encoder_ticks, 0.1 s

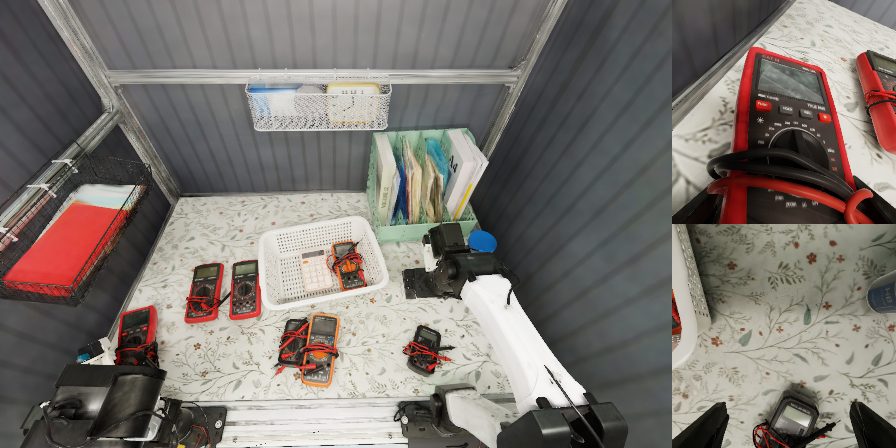R joints 3 70 60 -60 2 4, 263 -292 150, 33 -1 -94, -1 -100 1, 87. L joints 89 67 11 -16 58 52, 151 457 32, 86 14 -49, 30 -92 25, 82. Camera -52 -58 798, 63 -1 -77, -2 -100 0
2081,2842,2730,1362,2068,2091,87,3062,2806,2173,1868,2709,2640,82

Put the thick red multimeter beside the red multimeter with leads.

2081,2842,2730,1362,2068,2091,87,3063,2804,2181,1847,2714,2646,42
